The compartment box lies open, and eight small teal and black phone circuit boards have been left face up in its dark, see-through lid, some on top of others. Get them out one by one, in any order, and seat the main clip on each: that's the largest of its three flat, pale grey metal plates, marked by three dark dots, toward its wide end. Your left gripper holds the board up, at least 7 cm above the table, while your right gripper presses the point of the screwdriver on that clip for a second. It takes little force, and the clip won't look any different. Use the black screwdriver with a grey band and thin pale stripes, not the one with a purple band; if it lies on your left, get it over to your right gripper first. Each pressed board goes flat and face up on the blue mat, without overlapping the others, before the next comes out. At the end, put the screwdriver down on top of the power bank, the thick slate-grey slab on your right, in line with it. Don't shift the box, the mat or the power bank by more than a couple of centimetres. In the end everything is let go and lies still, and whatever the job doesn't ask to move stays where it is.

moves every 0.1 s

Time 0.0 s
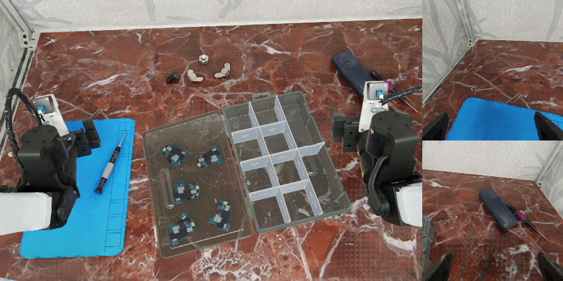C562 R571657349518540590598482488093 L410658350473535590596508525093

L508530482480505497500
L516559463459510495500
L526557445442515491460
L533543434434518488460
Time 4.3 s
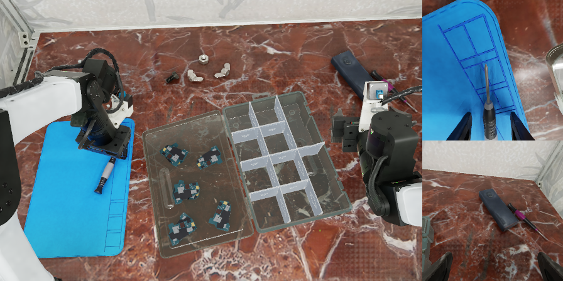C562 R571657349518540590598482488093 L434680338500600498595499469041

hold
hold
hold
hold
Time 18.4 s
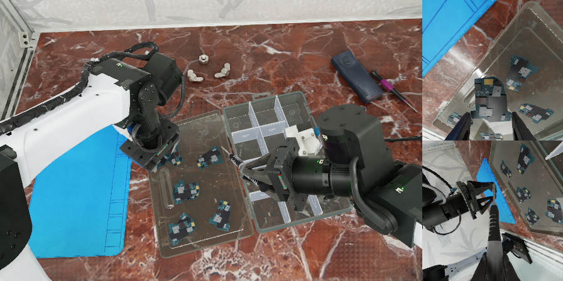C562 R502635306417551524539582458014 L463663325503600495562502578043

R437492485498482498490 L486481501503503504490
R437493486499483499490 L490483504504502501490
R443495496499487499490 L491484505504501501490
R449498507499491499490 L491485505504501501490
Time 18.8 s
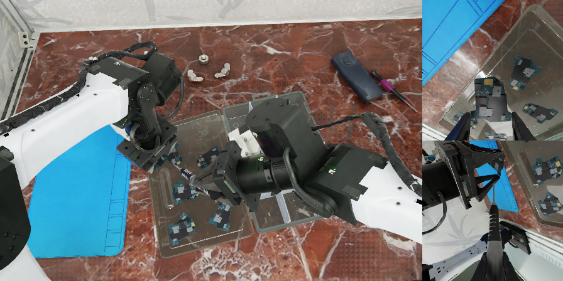C562 R482636303416554507548580463014 L462663324501600495564503577043

R464498513500496499490 L491485505504500501490
R475498512 L491485504504500501490
R487496506 L493487504503500501490
R492494504 L496491503
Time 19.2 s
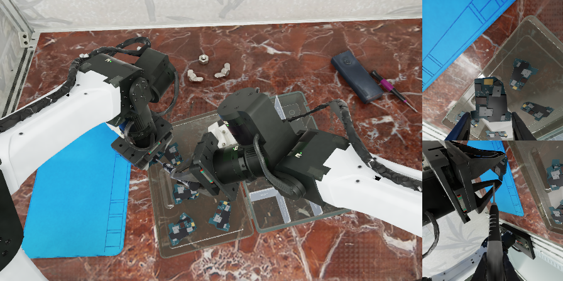C562 R476637306417555505550579463014 L460659325501600498563501577043

R494494502 L499497502
R494495501
R494495501
R494495501
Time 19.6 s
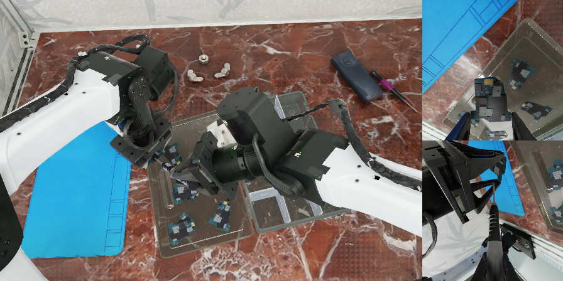C562 R476637306416555505549579463014 L460659325500600498564501577043

R495496502
R498498501
hold
R501502500
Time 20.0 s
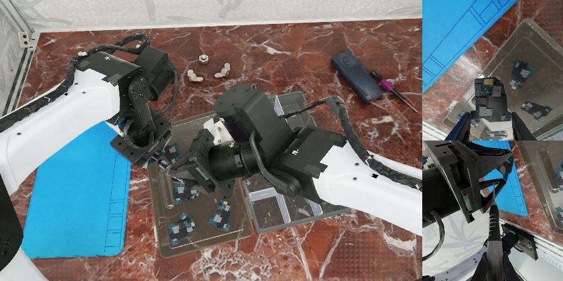C562 R474635307416554505549580465014 L460659325500600498564501577043

R501502500
R501502500
R501502500
hold
hold
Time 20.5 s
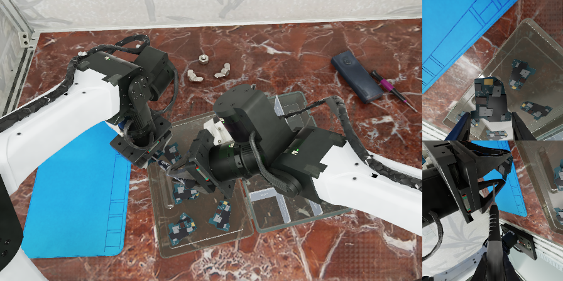C562 R474635307416554505549580465014 L460659325500600498564501577043

R496507503498500498490
R492512506498500498490
R489515508497500497490
R490516507497500497490
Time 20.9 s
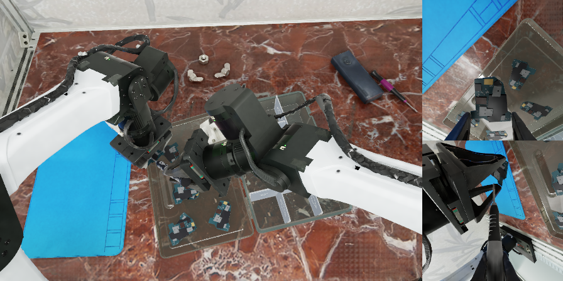C562 R472640308418557503552577463014 L460659325500600498564501577043

R493508505
R497502502
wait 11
R499499502
R498500504
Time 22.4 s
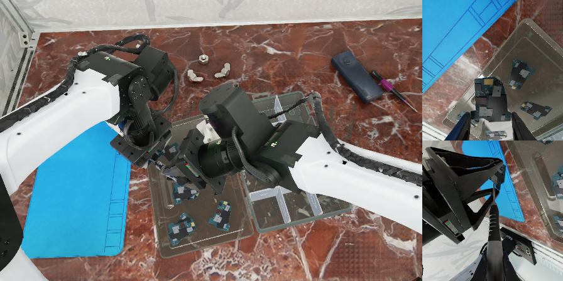C562 R471641309418558503552576462014 L460659326500600498564501577043

R497502505
R497505505
R499509503498500498490
R500511502
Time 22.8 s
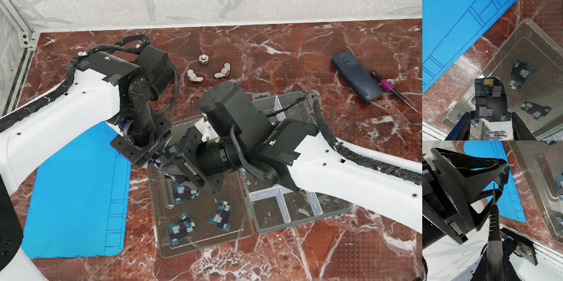C562 R470641310418557503552576462014 L460659326500600498564501577043

R501510501
R502511500
R502511500
R502511500
R502511500
R502511500
R502510500
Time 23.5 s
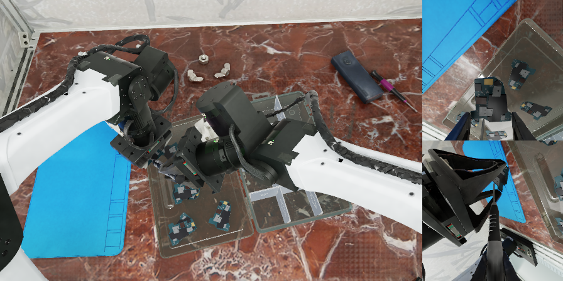C562 R470641310418558503552576462014 L460659326500600498564501577043

R502509500
R502505500
R502503500
R502503500
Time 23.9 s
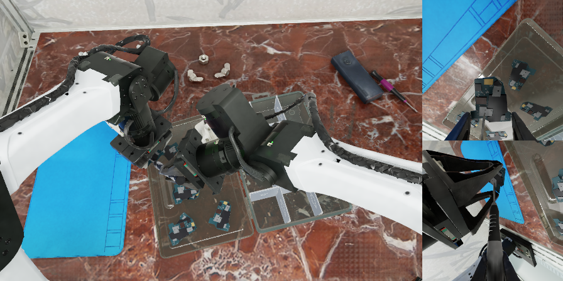C562 R470643310418558502553576462014 L460659326500600498564501577043

R501503499
R501503498
R501502499
R501502499
R501502499
R501502499
R501502499
R501502499
R500495499
R499488500
R513475490499501498490
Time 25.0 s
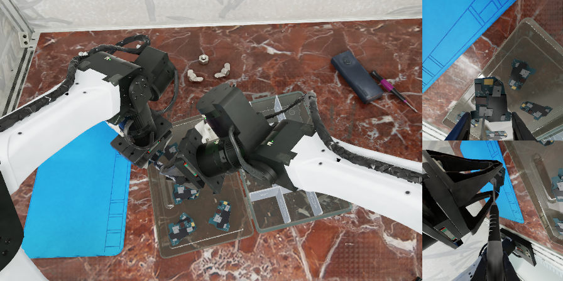C562 R470643310419558502553575461014 L460659325500600498564501577043

R527463481499503498490
R549458487504510503490 L493501506502512500490
R565457499510518508490 L487503511503523499490
R575472512512523509490 L467509519503535500490
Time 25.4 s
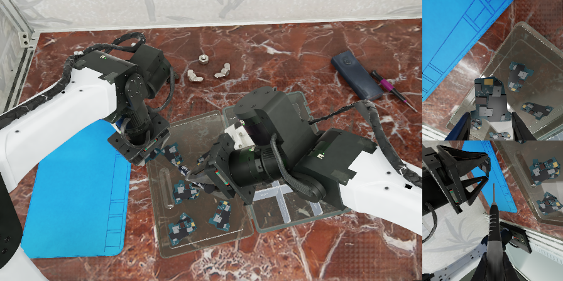C562 R486635304419558509550576457014 L458659328501600499571500570043

R575482520513525509490 L451514523503544500490
R571488521513524509490 L436519526502547501490
R569488519513523509490 L431521527502549501490
R558486518513520508490 L430524526501549501490
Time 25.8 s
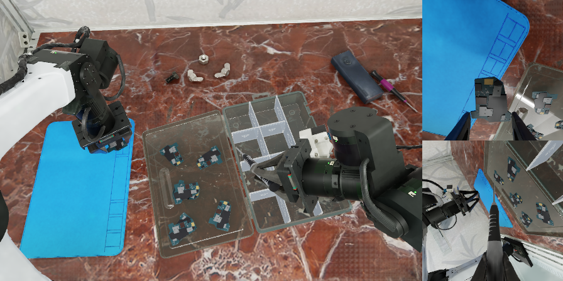C562 R513637308423553534534580451014 L436664336501600500591499541043

R549485516513517508490 L430526525500548502490
R532485513511511506490 L432525525500544501490
R521486510510508504490 L434521529501540501490
R509485508509503503490 L446518531504529501490
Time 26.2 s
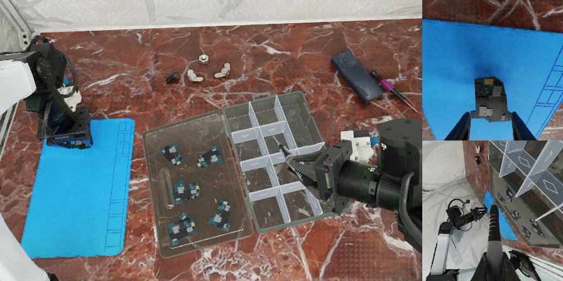C562 R525637311427550548524583450014 L415672341501600496599499512043

R503485505508501503490 L457518529505519501490
R499485505508500503490 L477518518503509501490
R499484505508500503490 L491517511502503500490
R499484505508500502490 L499511506
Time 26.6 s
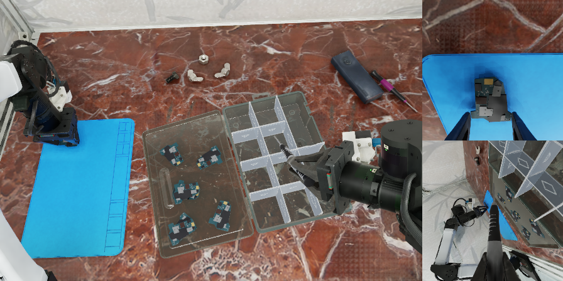C562 R525637311427549548524584451014 L404678347501600498600499502043

R499484505508500502490 L501507503501501500490
R499485504507500502490 L501506500500501500517
R499488504506500502490 L502506499499501500517
R499493503504500501490 L502506499499501500516
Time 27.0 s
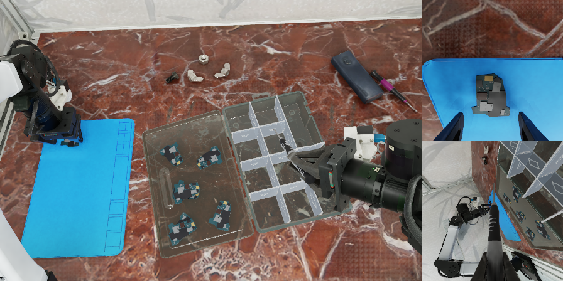C562 R525634312426545551522587456014 L404679347501600499600499502058

R500496502 L502506499
L501506499
L501506499
L501497499501501501500
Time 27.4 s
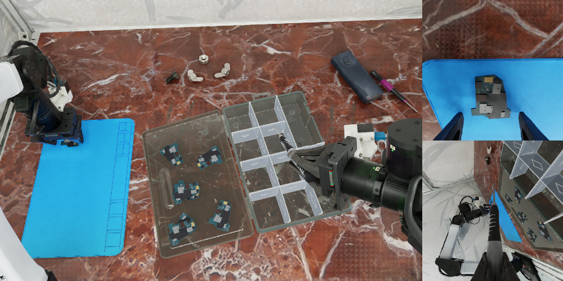C562 R525633312426544551522587457014 L404680347501600498600499502059

L501488499504501501500
L501481501505501501500
L501475502507501502500
L500475504507501502500
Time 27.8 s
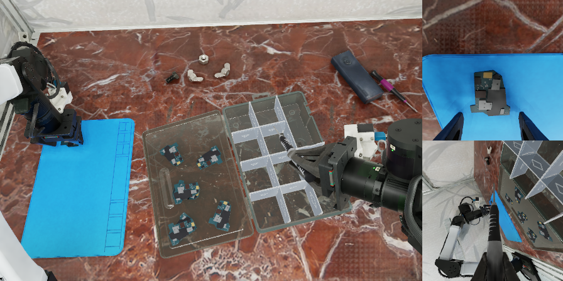C562 R525633312426544551522587457014 L404678346501600500600499502059

L500479504506501501500
L500484504505501501500
L501487503504501501500
L500487503504501501500
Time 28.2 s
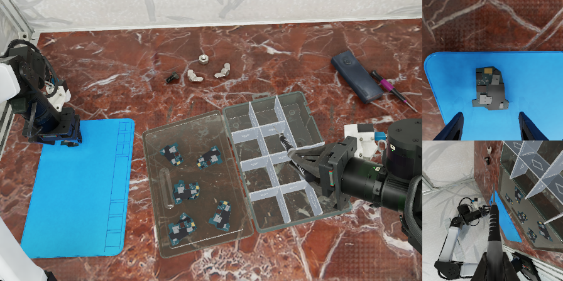C562 R525633312426544551522587457014 L404677346501600501600499502059

L500487504504501501500
L500487504504501501500
L500491503
L501496502
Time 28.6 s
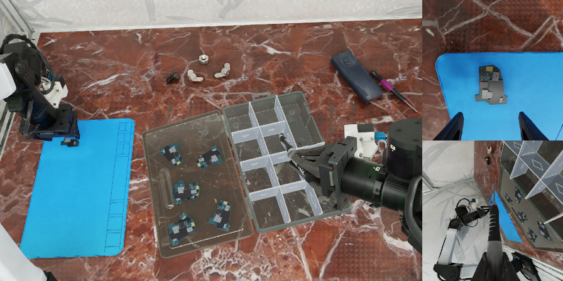C562 R525633312426544551522587457014 L404674347500600504600500501059

hold
hold
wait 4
L507499495498493499500
L515496491496486497500
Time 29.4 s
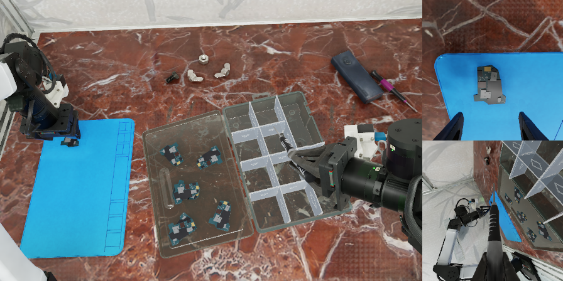C562 R525633312426544551522587457014 L405674347500600504600500502059

L533489488495478496500
L548481487494472494500
L563477490496470493500
L571475493498468492500
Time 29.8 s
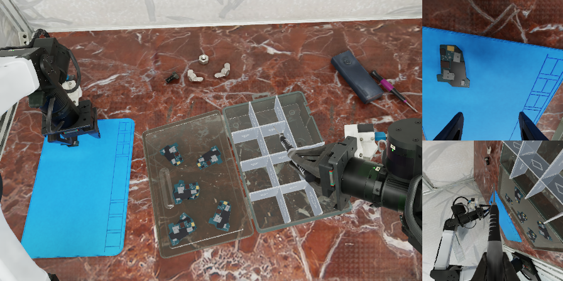C562 R525633312426544551522587457014 L421670344503600500598497521059

L575480497499467492500
L576485500500467491500
L574493500500470491500
L572499500500472491500
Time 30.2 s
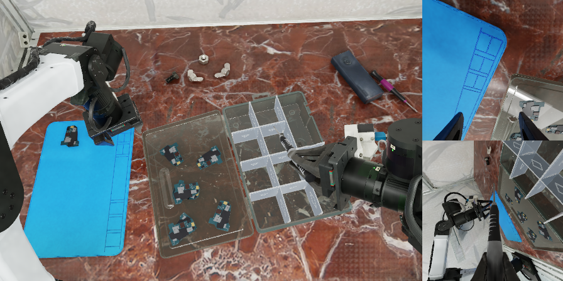C562 R525633312426544551522587457014 L446667342509600500590492542059

L560504500501478492500
L550507501500484494500
L532509500499490496500
L520511498497495498500
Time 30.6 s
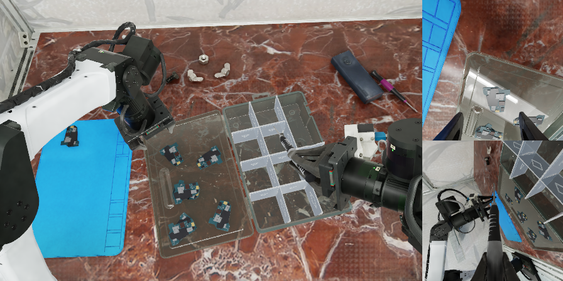C562 R525633312426544551522587457014 L461667340514599503585486550059

L510510499497497499500
L505510500497497500500
L502508501497497499500
L502508501497497499500
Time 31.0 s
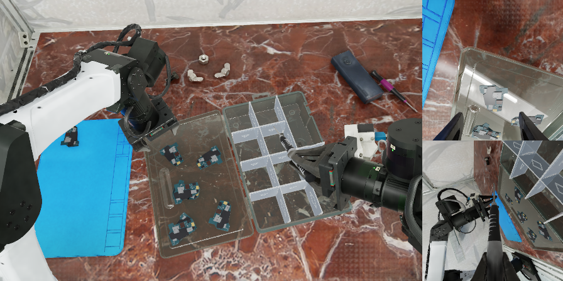C562 R525633312426544551522587457014 L462667339514599503585487551059

L502508501497497500500
L501508501497497500500
L501506501
L501502501
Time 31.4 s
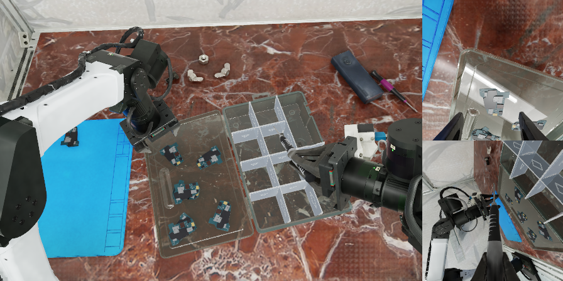C562 R525633312426544551522587457014 L462670340513599501584488553059

hold
hold
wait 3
L504507504502501499500
L508513508505502498500
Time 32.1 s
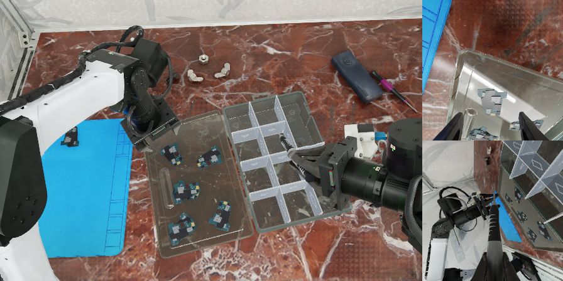C562 R525633312426544551522587457014 L463670341514599502584487553059

L508521507504503498500
L507527501502503499500
L503524496499502501500
L501519493498502501500
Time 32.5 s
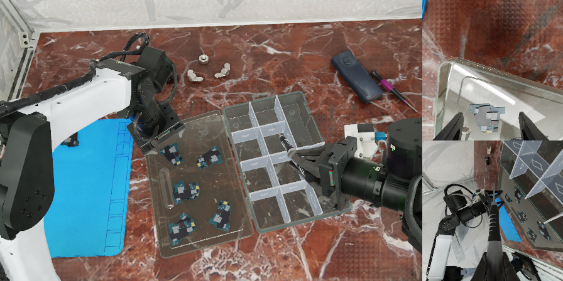C562 R525633312426544551522587457014 L465676342515599503584486552059

L500511494
L499509493498501501500
L499508493
L499507493
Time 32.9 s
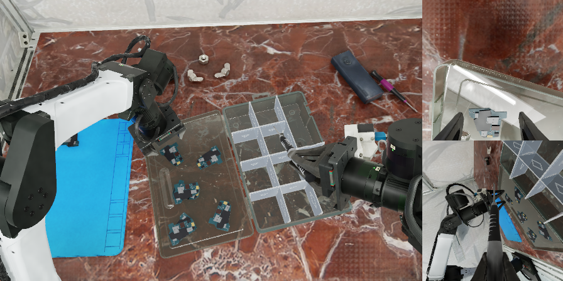C562 R525633312426544551522587457014 L465677341515599503584486552059

L499506494
L500505495
L500505495
L500505495
L500504495
L500503496
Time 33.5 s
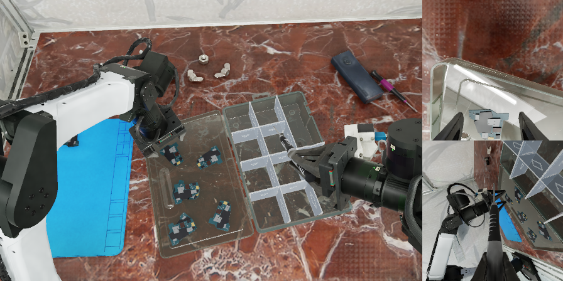C562 R525633312426544551522587457013 L465678341514599502584487552059

L499502498
hold
hold
hold
L499501498
hold
L499501498
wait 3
L499501498500501500460
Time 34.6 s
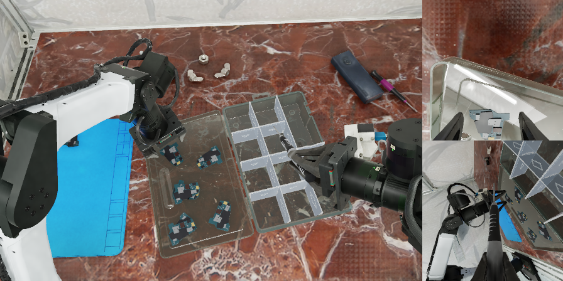C562 R525633312426544551522587457013 L465678341515599502584486552051

L499501498500501500460
L499501498500501500460
L499501498499501500460
L499501498499501500460
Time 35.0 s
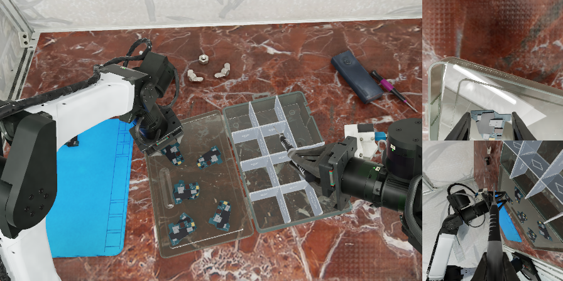C562 R525633312426544551522587457013 L465678341515599502584486552043

R493501498499498500490 L498494498501500500490
R487501495498495500490 L497488498503500499490
R470501491496489499490 L492474493503496500490
R455501486495483498490 L489460490504492500490
R442501483494479497490 L482450475497473508490
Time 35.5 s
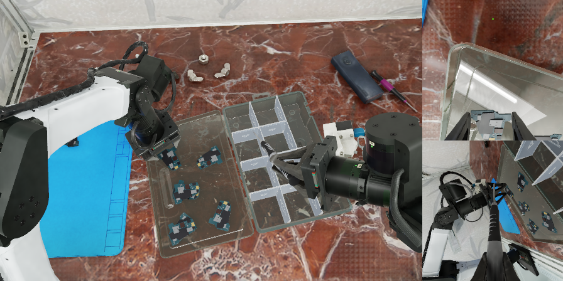C562 R515633309421546539529586458013 L463675337514599502583487555043

R438504482493479496490 L475445460490455517490
R435504481494479496490 L480454461489454516490
R434502481495480496490 L488461469493461513490
R436505492496484496490 L494469485500475507490
